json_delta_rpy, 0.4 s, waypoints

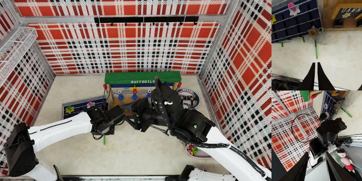R 177 -29 383, 37 83 -42, -51 -20 -84, 43. L 235 95 135, 37 16 -91, 5 -99 -15, 8. Camera -130 -72 877, 64 1 -77, 0 -100 -1

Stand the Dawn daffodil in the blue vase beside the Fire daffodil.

{"left": {"position": {"x": 7.1, "y": -4.9, "z": -7.5}, "rotation": {"roll": -10.1, "pitch": 4.2, "yaw": 8.8}, "grip": 0.08}}
